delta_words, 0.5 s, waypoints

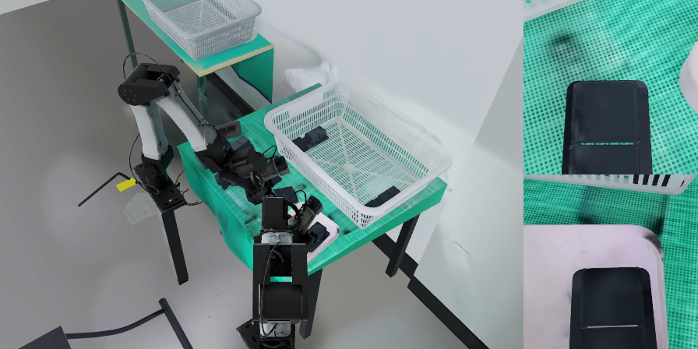R 120 1046 730, 53 65 55, 71 1 -70, 50. L 33 1080 900, 66 73 17, 23 2 -97, 51. Camera 1124, 0 74 67, 100 0 0

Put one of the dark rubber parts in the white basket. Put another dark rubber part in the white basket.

R right 11 down 24 away 11 tipnear 2 ccw 2 tipleft 1 close 4 L right 16 down 21 away 6 tipnear 1 cw 1 tipleft 1 close 5
